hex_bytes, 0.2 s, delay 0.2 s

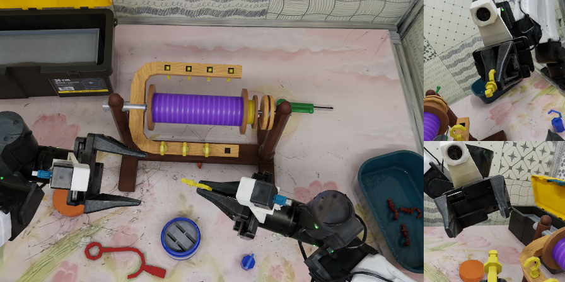R 17 596 201, -95 -8 30, 31 -14 94, 5. L -93 587 215, 99 -2 -15, -12 44 -89, 66. Camera 843, 4 90 43, 100 -4 0

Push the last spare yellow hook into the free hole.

8148497ED6E86E78D6FFF7AA82F78B84874F9B5408
